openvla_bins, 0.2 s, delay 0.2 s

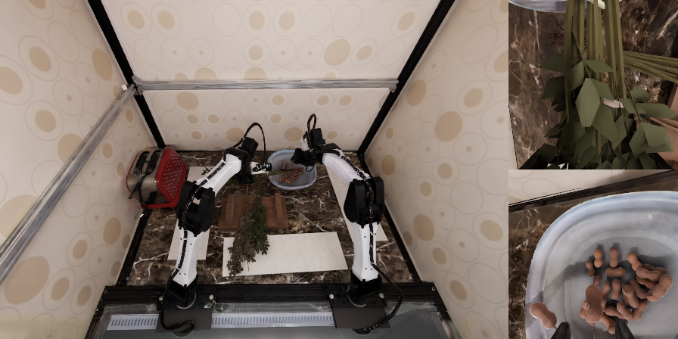R 204 -48 1019, -32 8 94, 93 21 29, 34. L -35 25 976, 7 28 96, 10 95 -29, 71. Camera 896, 0 -64 -77

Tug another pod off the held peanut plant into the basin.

128 127 127 128 128 129 93 128 128 128 128 128 128 84
